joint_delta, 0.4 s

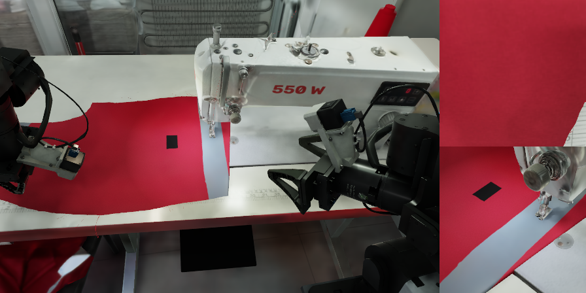R joints 4 15 12 -23 -31 -14, 201 -207 141, 72 58 -38, 62 -78 -1, 92. L joints -16 100 65 -57 -8 82, 283 250 47, -1 14 -99, -99 15 3, 39. Camera -81 -14 530, 63 -16 -76, -18 -98 6

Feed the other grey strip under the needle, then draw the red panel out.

L495444436533495643501
